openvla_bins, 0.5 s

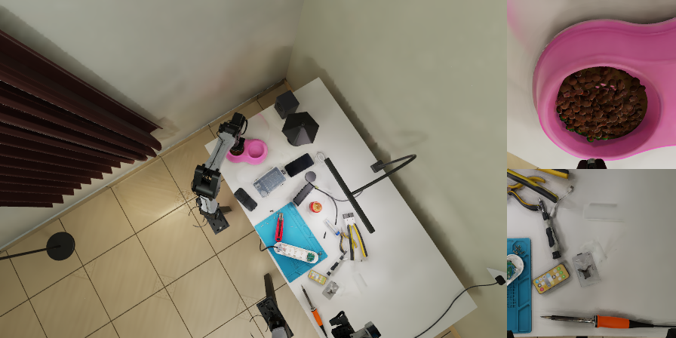R 357 582 977, 40 -14 91, 53 84 -11, 95. L -98 -111 1306, -3 18 98, 96 29 -3, 6. Camera 1360, -1 -14 -99

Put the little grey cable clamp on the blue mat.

128 128 128 128 128 128 255 160 171 112 129 130 141 7
